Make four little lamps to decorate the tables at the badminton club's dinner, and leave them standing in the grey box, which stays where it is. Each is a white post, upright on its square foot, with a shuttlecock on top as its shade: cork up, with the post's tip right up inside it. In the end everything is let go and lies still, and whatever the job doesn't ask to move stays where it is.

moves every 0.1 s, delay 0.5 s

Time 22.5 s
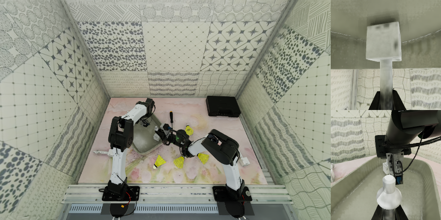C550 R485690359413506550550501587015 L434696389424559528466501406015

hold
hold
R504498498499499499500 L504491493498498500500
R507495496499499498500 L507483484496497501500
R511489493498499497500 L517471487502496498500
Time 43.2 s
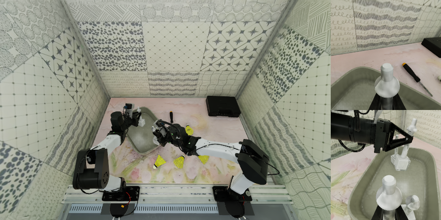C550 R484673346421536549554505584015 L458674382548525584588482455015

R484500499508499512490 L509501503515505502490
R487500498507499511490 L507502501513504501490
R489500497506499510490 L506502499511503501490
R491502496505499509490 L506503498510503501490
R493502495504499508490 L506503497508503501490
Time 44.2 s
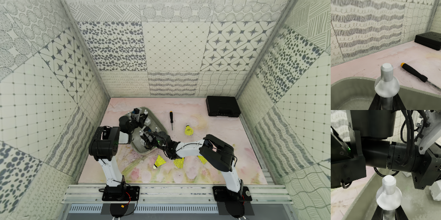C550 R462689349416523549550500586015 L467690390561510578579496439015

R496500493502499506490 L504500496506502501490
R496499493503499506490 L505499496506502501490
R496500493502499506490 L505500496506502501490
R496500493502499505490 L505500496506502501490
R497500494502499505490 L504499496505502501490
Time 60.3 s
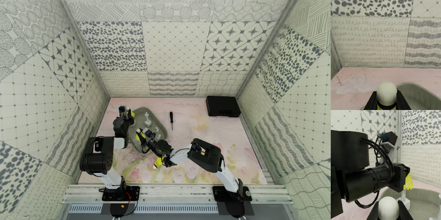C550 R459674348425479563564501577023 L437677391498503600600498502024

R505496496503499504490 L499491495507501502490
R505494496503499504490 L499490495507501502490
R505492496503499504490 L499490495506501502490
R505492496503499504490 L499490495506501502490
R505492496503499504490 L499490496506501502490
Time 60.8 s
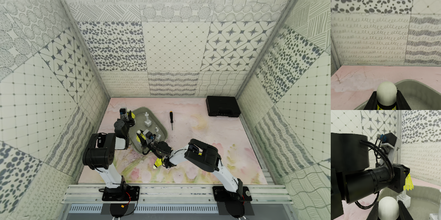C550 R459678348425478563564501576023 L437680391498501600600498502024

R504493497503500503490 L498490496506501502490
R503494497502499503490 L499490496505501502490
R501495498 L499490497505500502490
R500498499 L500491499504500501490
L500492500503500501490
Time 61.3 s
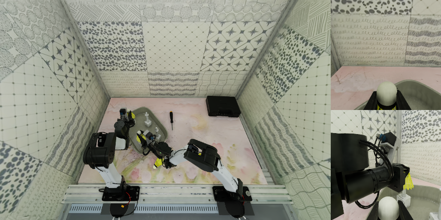C550 R460678348426478563564501576023 L437681391499500600600498502024

L500495500
L500498500
hold
hold
R500501500500500499528 L500499500500500500526
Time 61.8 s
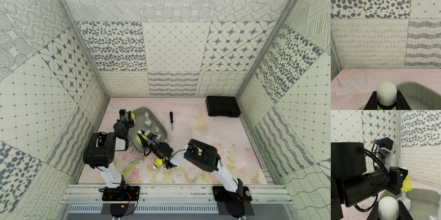C550 R461676347426474562564501577023 L437679390499496600600500501024

R500501500500501499528 L500499500500500500526
R500501500500501499524 L500499500500500500523
hold
hold
hold
hold
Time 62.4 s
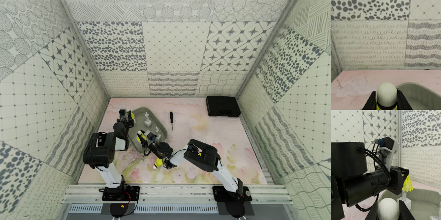C550 R461676347426474562564501577038 L437679390499496600600500501037

R504496498499501498524 L500500495496500499525
R508490495498501497524 L500501490492500499525
R514483488496500495513 L501495480490501499513
R518466483495499496500 L502491474488501499500
R532469481491499492500 L503489473486502499500
R543483481486499487500 L503490475484503499500
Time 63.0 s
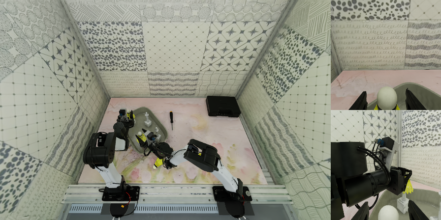C550 R461676347426474562564500577055 L437679390499496600600500501054

R550502484481500481500 L505497474480504500500
R549513487479501478500 L507503473478505500500
R546517490478501478500 L512505468477506500500
R547521491477501477500 L514508463476506500500
R548525491477501476477 L517515457474507501476
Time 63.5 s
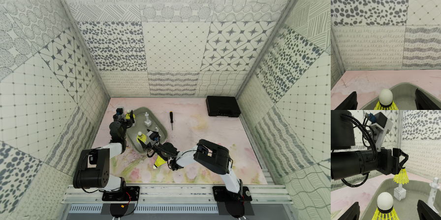C550 R469675343423488563563497577073 L437668382500500600600500500073

R549527488476500475477 L520519453473508502476
R550529485476500475487 L524525448472510503487
R552528484475500475500 L526528444471511503500
R552523484475500475500 L527530440472512504500
R552515484475500476500 L527531437472512505500
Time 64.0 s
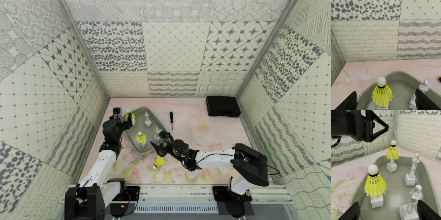C550 R487675338425521563564498577068 L439660369505517598600500495068

R552509485476500477500 L528534437474513505500
R553509483476500477500 L525536439475512506500
R554510483476500476500 L523539442477512507500
R554511482476499476500 L522539445479511508500
R553511483476499476500 L523540449482511507500
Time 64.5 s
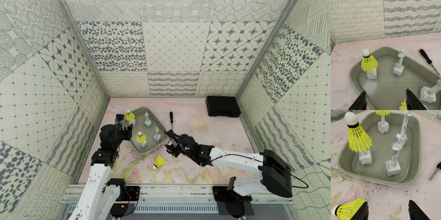C550 R506685334439559553565498576051 L449663349516541590598501482050

R552515484476499475500 L524542451485511507500
R549517486477499476500 L524548455487512507500
R546516488479498478500 L525550458488513507500
R541514490482498482500 L522550466491511506500
R537513492485498485500 L521549471493510506500
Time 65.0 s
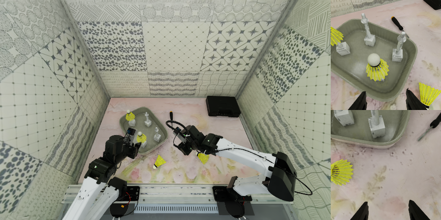C550 R525688333462585535567499574051 L463672326534561572591500458050

R533514493488499489500 L516544481495506505500
R531516495490500491500 L514538489497503504500
R525517493492501493500 L507531499498499503500
R522520488491500493500 L502527503499497504500
R514514489493500495500 L500516504500497502500
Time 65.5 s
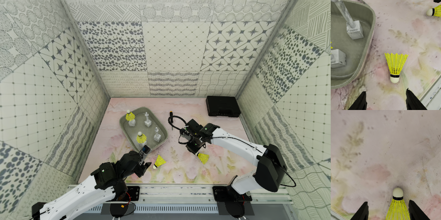C550 R541696332487598514568498573051 L476688308547572551575498434050

R509506493496500497500 L501508503501497501500
R505500496 L500503503
R505499496 L499503503501497501500
R505499496 L497504503500497502500
R504499496 L497505502500498502500
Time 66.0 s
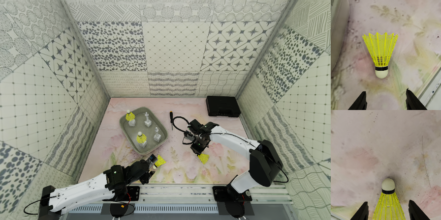C550 R551704331499600502568499573051 L481705301545579541568499427050

R504499496 L497505501500498503500
R504499496 L497503501
R503499496 L498501501
R502498497
R501498498
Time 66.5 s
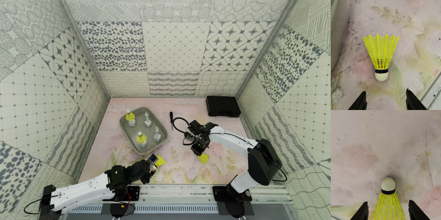C550 R552705330500600501568500573051 L481705302546578542569498428050

R500498500
R500498500
R499498501
hold
hold
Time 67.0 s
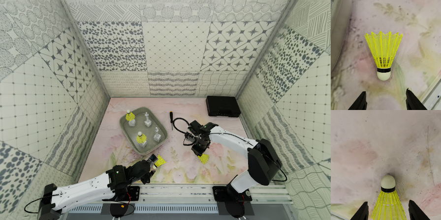C550 R553705329501600499569500573051 L481706303543579543571500429050

hold
hold
R499508504502500502500 L508502505501500497500
R497515508503499503500 L515505511503500494500
R499522507502500502500 L517512513503501494500
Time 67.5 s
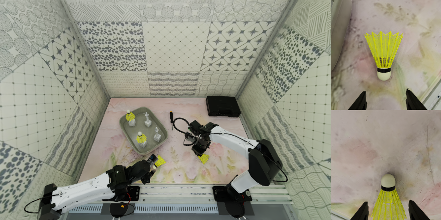C550 R553705329501600499569500573051 L481706303543579543571500429050

R498525507 L515518514502501496500
R497525506 L514517511501501497500
R498525504500499500500 L514514510501502497500
R498522503 L512511507501502497500
R499518502499500500500 L508510505500502498500
R499514502 L507505503500502498500
R498510503 L506502502501502497500
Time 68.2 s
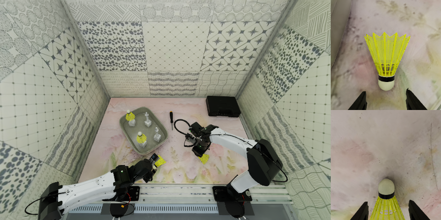C550 R554710329500600500569500573051 L482712306542579544572501431050

R498508502 L505500500501502497500
R498507502 L504500500501502498500
R499507501 L503500499
R499507501 L503500499
R499506501 L502501499
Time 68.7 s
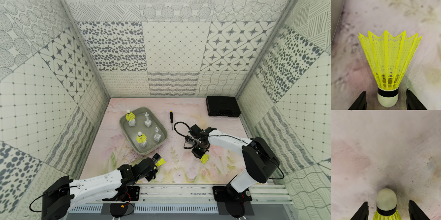C550 R554715329501600500568500573051 L484717308540581544573501431050

R499504500
R499502500
hold
hold
hold
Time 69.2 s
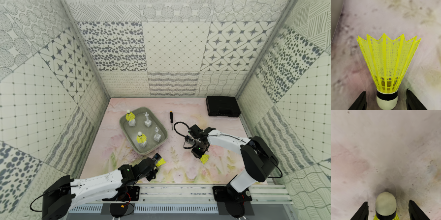C550 R554716330501600500569500573051 L485717308541580544572501431050

hold
R500500499500500500460 L499500500499500500460
R501500499500500500460 L499500500499500500460
R500500499500500500468 L499500500500500500467
R500500500500500500477 L500500500500500500477
R500500500500500500477 L499500500500500500477
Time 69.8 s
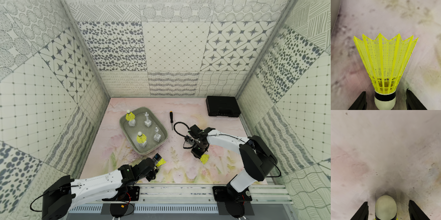C550 R554717330500600500569500573051 L485717308542580543571501430050

R500500500500500500477 L499501500500500500477
R504493495498500498490 L493498496498500503490
R508485489496500497490 L487496493496499507490
R504473495498500498490 L494478497498499503490
R497460504502500501490 L504461503501499499490
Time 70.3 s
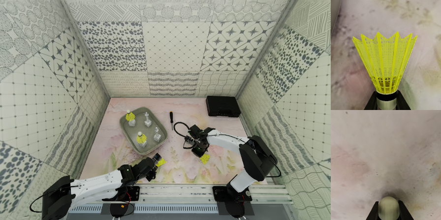C550 R554717330500600499569500573024 L485717308543579543571500430023

R493463510505500503490 L507465504502499497490
R495473508504500503490 L504478503
R500485501 L498494500
R501490499 L497498500
R499491501 L499496501
R498491502 L501495502
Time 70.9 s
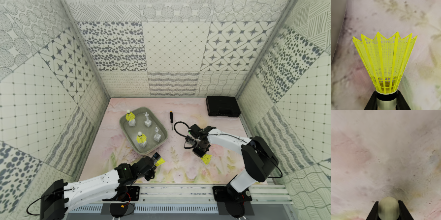C550 R555712329502600497569501573024 L484711308542580543571500430023

R498491503 L502494502
R498492503 L502494502
R499495502 L502496502
R499498501
hold
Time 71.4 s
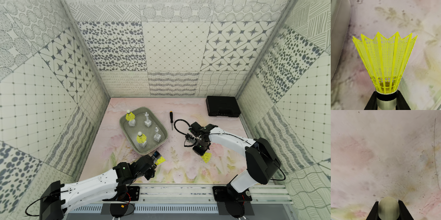C550 R554709329502600497569501573024 L484709308542580543571500430023

hold
hold
R497490498499498502490 L494495500501506510490
R493480496498496505490 L488491500502512519490
R481465505501493513490 L488483505503516527490
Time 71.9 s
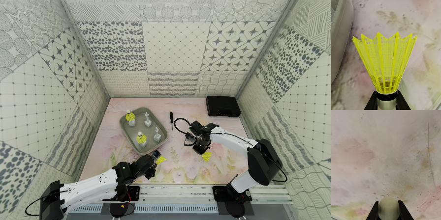C550 R554707330501600499569500573024 L485707308542579544572500431023

R470455513504492519490 L487482508503519532490
R461449520507490526490 L487483510503520535490
R456448523508489530490 L485484511503521536490
R454450524508487532490 L483484511503521537490
R450450527509487534490 L483482512503521537490
R446450531511486535490 L483481512503521537490
R443451533512486536490 L483481512502521538490
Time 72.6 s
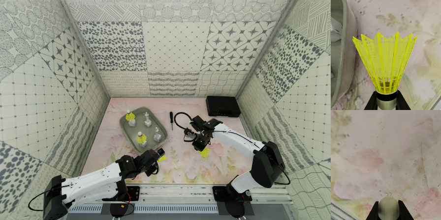C550 R548696333487599502564507577024 L485699311530586542560517422023

R441453536512486536490 L483480512502521538490
R441455537512486536490 L483480513502522539490
R440454539513486536490 L483479514502522539490
R440451539514486537490 L483477515502522539490
R440449539514486538490 L485475516502522539490
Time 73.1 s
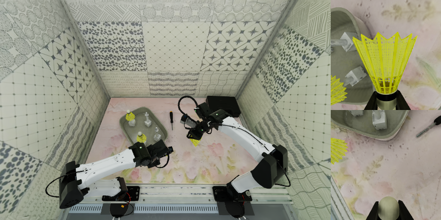C550 R532675343450586509549519585024 L484690318505590543530540413023

R442448539514486538490 L486474517502522540490
R444452537513486537490 L486472519502522541490
R445454535513486536490 L487471521502522541490
R448460530512487534490 L488469523502522541490
R451462527512487532490 L490467525502522542490
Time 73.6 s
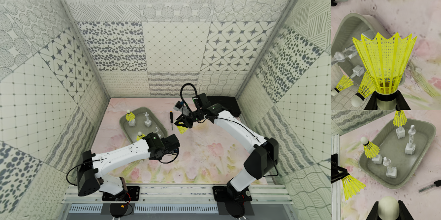C550 R513660356419558509527522594024 L484680325482585550491549413023

R453467523511488530490 L492466529502522542490
R454470519510488528490 L494465533502522542490
R453481519508488526490 L498465538502521539490
R452491521507489524490 L500464543503519537490
R455503520508490523490 L500471546505515531490
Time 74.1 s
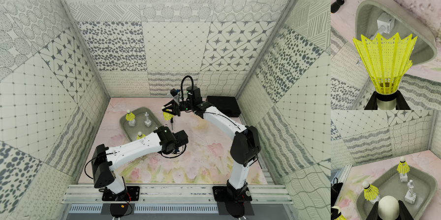C550 R496648370403525504509518598024 L485670333466572560455544422023

R459512516509491521490 L501478548506511526490
R469531509508493517490 L498501536504508522490
R477546504506495514490 L497520526502506518490
R486554500502497508490 L497540512499505516490
R491554498500498505490 L495544505499503511490
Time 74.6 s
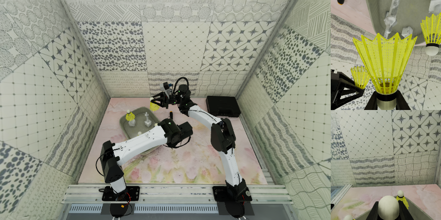C550 R477642384401492491491508599024 L487655348459551575422524442023

R494545496499499503490 L494536503501501506490
R495538494500499503490 L493530502501500504490
R495536495 L493523502
R494540496 L492520501501499503490
R493541497496499500490 L492518500500499503490
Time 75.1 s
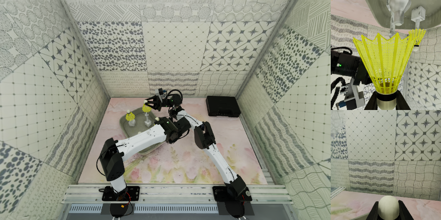C550 R467657390404477483483498599024 L487660358456540580414507450023

R493537496496499500490 L492517500500499504490
R494529496497499500490 L492515500499499504490
R495523495 L492514500499499505490
R495520495 L491514499498499505490
R495521495 L491515499498499506490
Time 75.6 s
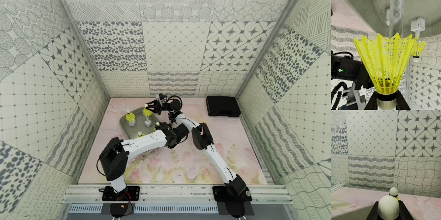C550 R467666389405476482483496598024 L487672359457539581413505451023

R495521495 L490514499498499506490
R495519495 L491511499498499506490
R495516495 L491510499497499506490
R495516495 L491509499497499506490
R495516496 L491509499497499506490
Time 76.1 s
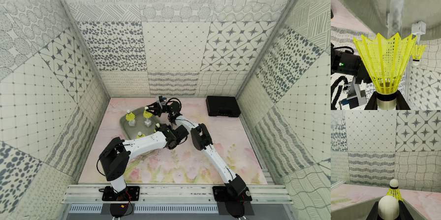C550 R467671390404476482482498598024 L487675359457539582413507451023

R495515496 L491509499497499506490
R495511497 L492508499498499506490
R497503499 L495507499498500505490
R500497501 L497504499499500504490
R501496503 L499501499
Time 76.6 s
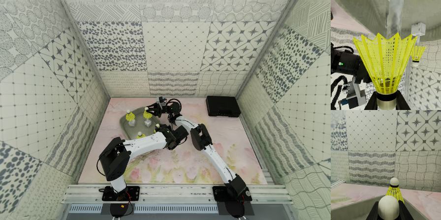C550 R467673389405476482482497598024 L487676359457539582413507451023

R501497504
R501497503
R501498503
R501498502
R501499501
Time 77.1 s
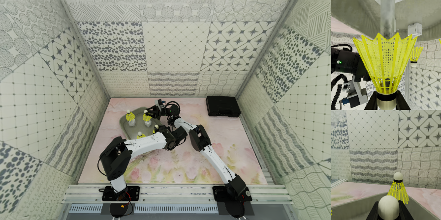C550 R465677387405476481480499598024 L485678358455538581413502451023

hold
hold
hold
R501500501500500500527 L501500500500500499527
R500500501500500500527 L500500500500500499527
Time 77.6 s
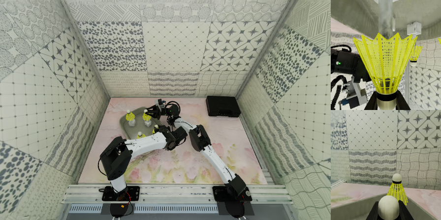C550 R465676388405475482481499598024 L485678358454538581413501450023

R500500500500500500523 L500499501500500499524
hold
hold
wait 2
R505493500499499500525 L497493491498499501524
R510486499499499499525 L493487483497498504524
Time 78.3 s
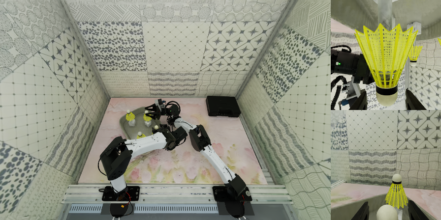C550 R465676388405475482481499598050 L485678358454538581413500450049

R518475500499499499513 L498475478497498503513
R525461501 L504467475
R530442502505499502500 L509465476500499501500
R531432500508499504500 L509469477500500501500
R526440497508499504500 L507477482
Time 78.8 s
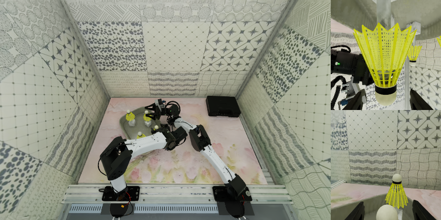C550 R465676388405475482481499598061 L484678358454538580413500450060

R520454494506498502500 L506481486500500502500
R512472492504497501500 L502489491
R507483492503497500500 L498495494
R505486493503498500500 L497499496499500503500
R504486493503498500500 L498499497
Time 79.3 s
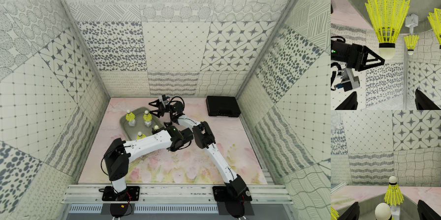C550 R473669391404476485483504599074 L489664351455539580413503450073

R504486493503498500500 L499499498
R504484493503498500500 L499499498
R504484494503498500500 L500499498
R504485495503499501500
R503490498
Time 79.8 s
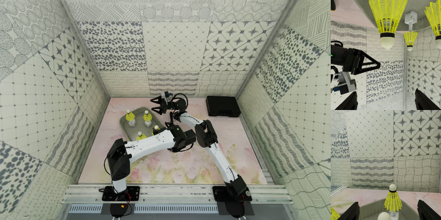C550 R476663391404475484483502599074 L491661348455538580413503450073

R502498500
R500505502
R499507502
R499506501
R499506501
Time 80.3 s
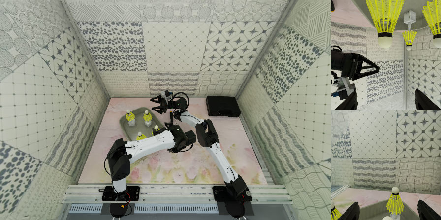C550 R477659390405475482481499598074 L490661348454538580413501450073

R499506501
R499504501
R499503501
R499503501
R499503501
R499503501
